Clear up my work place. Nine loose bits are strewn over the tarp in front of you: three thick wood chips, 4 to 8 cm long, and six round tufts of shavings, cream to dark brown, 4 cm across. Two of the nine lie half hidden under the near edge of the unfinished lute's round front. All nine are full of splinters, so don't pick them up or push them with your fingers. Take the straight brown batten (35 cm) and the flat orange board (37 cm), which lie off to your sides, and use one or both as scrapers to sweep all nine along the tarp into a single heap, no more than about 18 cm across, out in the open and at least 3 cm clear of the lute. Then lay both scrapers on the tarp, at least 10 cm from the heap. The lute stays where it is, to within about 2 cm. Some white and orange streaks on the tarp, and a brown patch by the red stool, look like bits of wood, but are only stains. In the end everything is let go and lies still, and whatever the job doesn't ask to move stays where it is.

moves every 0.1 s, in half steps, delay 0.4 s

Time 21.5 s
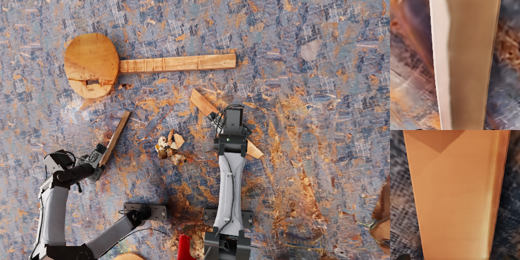C603 R496696226505600496569499572069 L353694189493600498586505450050

R501418502 L513426491496502495500
R500396490 L509394496
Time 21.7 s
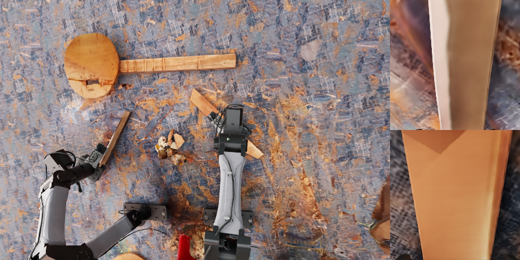C603 R496697226505600495569500572069 L353695189494600497586504449050

R499400481 L508392497
R498408477 L513406488
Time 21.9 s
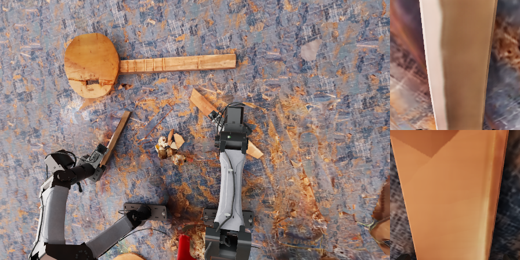C603 R497695228505600496569499572069 L353695188495600495586502449050

R497436472 L520442480495502494500
R498460470 L522464479494500492500
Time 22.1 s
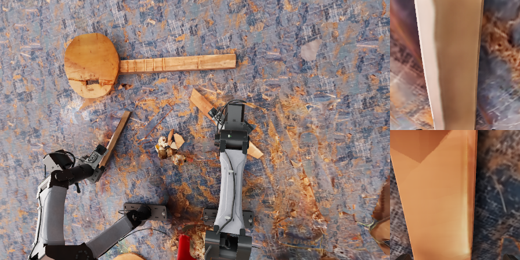C603 R497690230505600496569499572069 L353690189495600495586502449050

R497472475 L517474486496500495500
R499474481 L511474492
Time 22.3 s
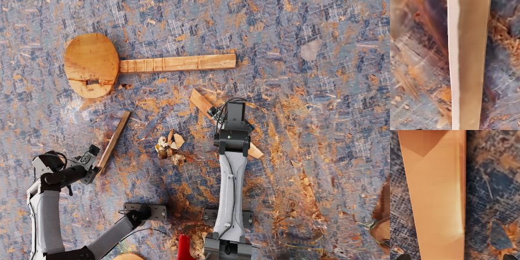C603 R497684231505600498569498572069 L352682190493600497586505448050

R499474486 L508476494
R498474487 L506476495
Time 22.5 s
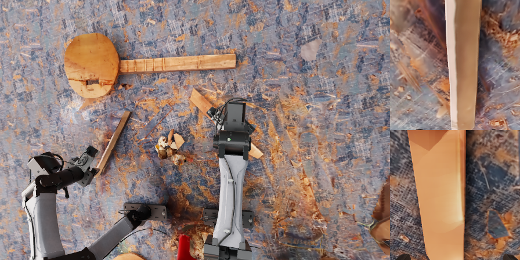C603 R497682229505600495569500572069 L353681188495600495586501448050

R497476490 L506478498
R498484494 L506484498
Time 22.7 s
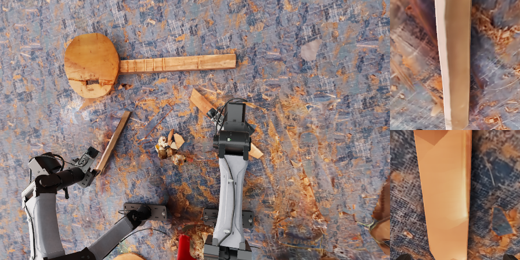C603 R497682228505600494569501572069 L354681188496600494586500448050

R499494498 L504492499
hold
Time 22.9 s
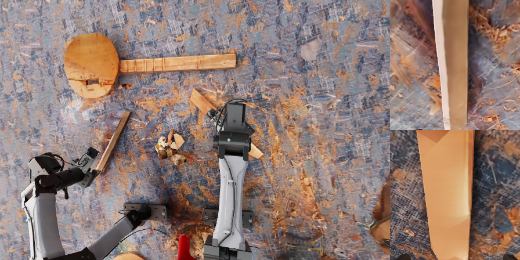C603 R497681228505600494569501572069 L354680188496600494586500448050

hold
hold
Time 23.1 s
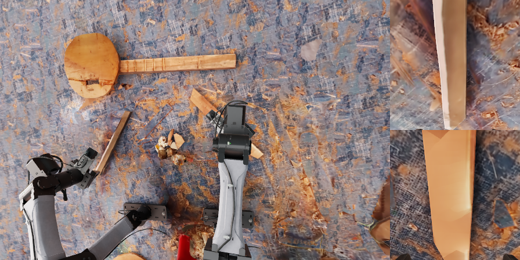C603 R497679227505600495569500572069 L354678187495600495586501448050

hold
hold
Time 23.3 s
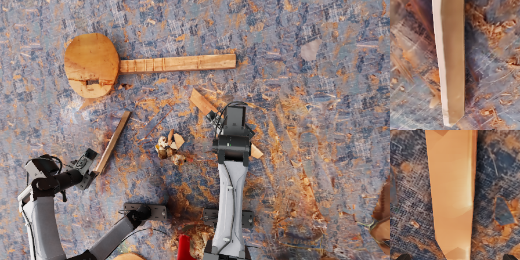C603 R497678227505600495569500572069 L354678187496600494586501448050

hold
hold
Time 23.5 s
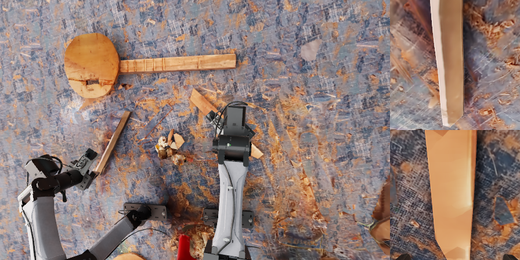C603 R497678227505600495569500572069 L355678187496600494586500448050

hold
hold
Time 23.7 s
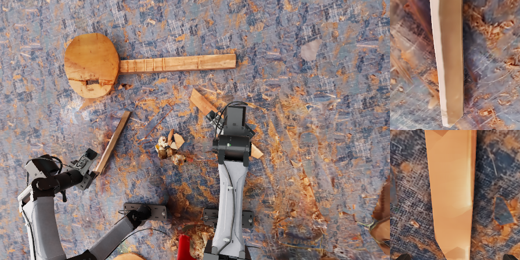C603 R497678227505600495569500572069 L355678187496600494586500448050

hold
hold
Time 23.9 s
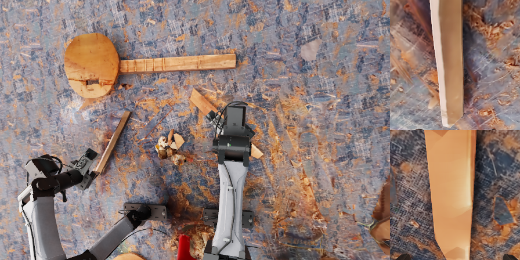C603 R497678227505600495569500572069 L355678187496600495586500448050

hold
hold
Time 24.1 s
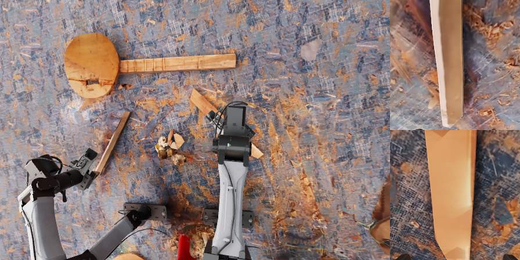C603 R497678227505600495569500572069 L355678187496600495586500448050

hold
hold
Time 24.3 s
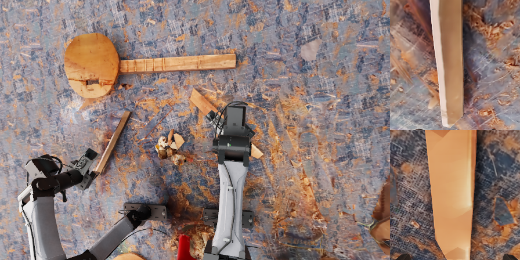C603 R497678227505600495569500572069 L355678187496600495586500448050

hold
hold
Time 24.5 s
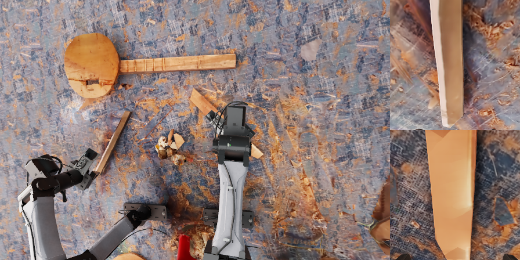C603 R497678227505600495569500572069 L355678187496600495586500448050

done
